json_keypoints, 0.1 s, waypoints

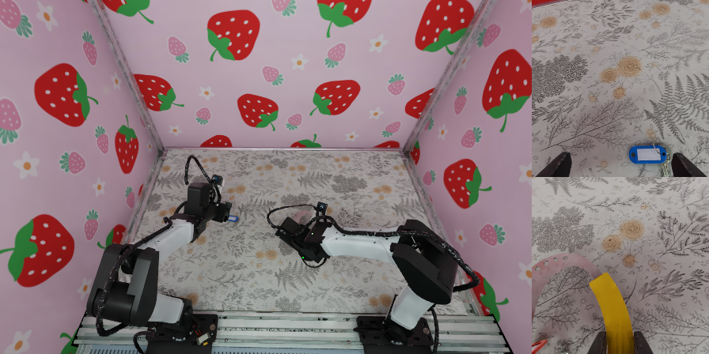R 280 -102 81, 68 -26 -69, -35 -94 1, 19. L 373 229 107, 73 -19 -65, -29 -96 -5, 71. Camera -146 47 880, 64 2 -77, 2 -100 -1
{"right": {"points": [198.7, -70.8, 164.0, 286.6, -84.1, 81.1, 272.8, -120.5, 81.4]}, "left": {"points": [284.9, 251.7, 185.6, 359.8, 185.7, 105.0, 386.2, 272.4, 109.6]}}

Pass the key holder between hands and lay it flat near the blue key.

{"right": {"points": [200.6, -48.0, 198.8, 285.3, -52.5, 113.3, 282.1, -72.2, 113.5]}, "left": {"points": [282.6, 223.8, 214.4, 332.6, 153.1, 121.5, 373.7, 224.8, 126.0]}}
